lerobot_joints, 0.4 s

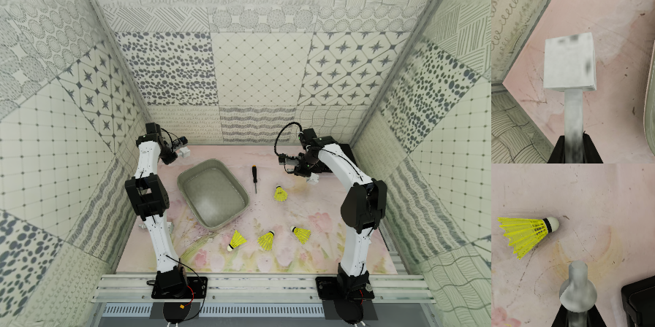R joints 14 116 109 -68 -6 -60, 435 -177 141, 22 16 -96, 95 -27 17, 15. L joints 16 132 128 -58 10 65, 546 427 129, 48 -5 -88, -70 -62 -35, 15. Camera -108 56 863, 64 1 -77, 0 -100 -1
{"right_j1.pos": 14.5, "right_j2.pos": 115.7, "right_j3.pos": 109.5, "right_j4.pos": -67.7, "right_j5.pos": -6.2, "right_j6.pos": -60.2, "right_grip.pos": 17, "left_j1.pos": 15.5, "left_j2.pos": 131.6, "left_j3.pos": 127.9, "left_j4.pos": -57.7, "left_j5.pos": 10.1, "left_j6.pos": 65.2, "left_grip.pos": 17}

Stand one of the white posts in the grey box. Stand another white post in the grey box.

{"right_j1.pos": 19.4, "right_j2.pos": 96.5, "right_j3.pos": 86.2, "right_j4.pos": -35.0, "right_j5.pos": -19.5, "right_j6.pos": -38.3, "right_grip.pos": 0, "left_j1.pos": 5.8, "left_j2.pos": 129.8, "left_j3.pos": 137.5, "left_j4.pos": -75.4, "left_j5.pos": -12.8, "left_j6.pos": 77.3, "left_grip.pos": 0}
